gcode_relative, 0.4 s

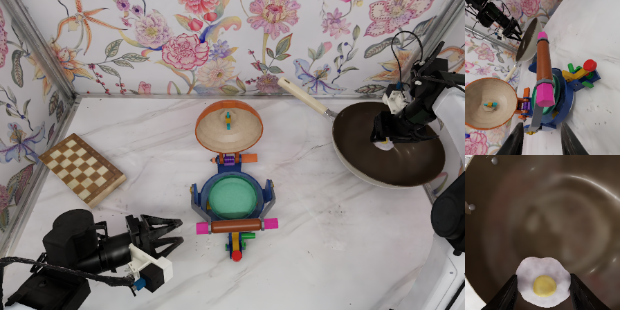R 468 -405 132, 29 -3 -96, -7 -100 1, 54. L 206 116 142, 41 -87 -27, -57 -1 -82, 39. Camera 8 8 696, 58 -1 -81, 0 -100 1

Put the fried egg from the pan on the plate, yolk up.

T1 G91 G1 X-23.3 Y47.5 Z19.5 A-0.2 B-0.8 C4.1 S49.6
T2 G91 G1 X0.0 Y0.0 Z0.0 A0.0 B0.0 C0.0 S40.0
